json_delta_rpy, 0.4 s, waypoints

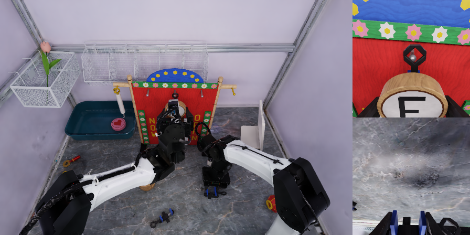R 225 -146 65, -21 11 -97, -10 -99 -9, 38. L 415 -4 324, 100 -3 2, -3 -100 7, 77. Camera -57 18 817, 66 -4 -75, -3 -100 2

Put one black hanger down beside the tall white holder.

{"right": {"position": {"x": 87.6, "y": -79.8, "z": 45.6}, "rotation": {"roll": -0.1, "pitch": -39.8, "yaw": -2.3}, "grip": 0.28}, "left": {"position": {"x": 13.7, "y": 0.8, "z": -12.3}, "rotation": {"roll": 0.6, "pitch": 0.4, "yaw": -0.5}, "grip": 0.71}}
